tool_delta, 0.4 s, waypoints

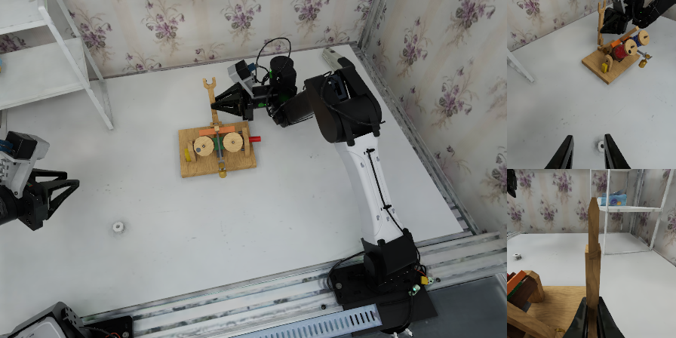R -94 615 591, -98 1 -18, -18 1 98, 9. L -336 506 295, 46 53 71, 84 0 -54, 30. Camera 712, 0 84 54, 100 0 0

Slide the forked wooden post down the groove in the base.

R496500501499499500491 L500501500500500500500
